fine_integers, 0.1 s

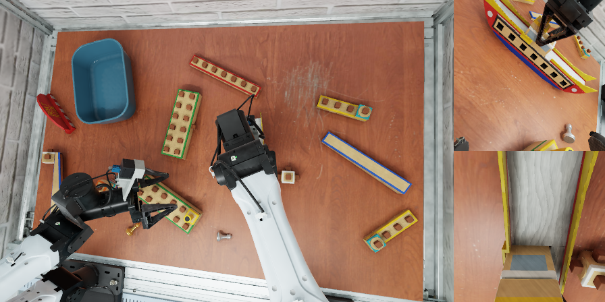R 331 -143 78, 0 1 -100, 15 -99 -1, 31. L 264 60 112, 27 -86 -43, -67 -49 56, 93. Camera 318 -181 696, 9 17 -98, 7 -98 -17
33070,-14340,7765,-31247,-2384,69,3115,26366,6000,11163,20060,-6283,7499,9336

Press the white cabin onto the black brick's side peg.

33113,-14329,7878,-31249,-2388,75,4672,26370,6002,11171,20062,-6270,7504,9332
